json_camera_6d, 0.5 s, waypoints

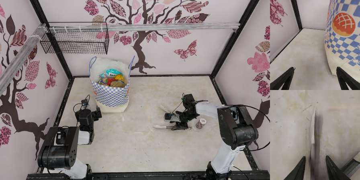R 231 219 932, -49 56 66, -3 -77 64, 46. L -282 117 929, -23 -47 85, 97 -19 15, 94. Camera 881, -1 -64 -77
{"right": {"position": [0.231, 0.219, 0.932], "rotation": [-0.869, -0.296, -0.397, -0.027, -0.771, 0.636], "gripper": 0.046}, "left": {"position": [-0.282, 0.117, 0.929], "rotation": [-0.087, -0.864, -0.496, 0.970, -0.186, 0.154], "gripper": 0.094}}

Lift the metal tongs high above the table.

{"right": {"position": [0.230, 0.228, 0.932], "rotation": [-0.872, -0.309, -0.380, -0.015, -0.758, 0.652], "gripper": 0.046}, "left": {"position": [-0.282, 0.117, 0.929], "rotation": [-0.087, -0.864, -0.496, 0.970, -0.186, 0.154], "gripper": 0.094}}
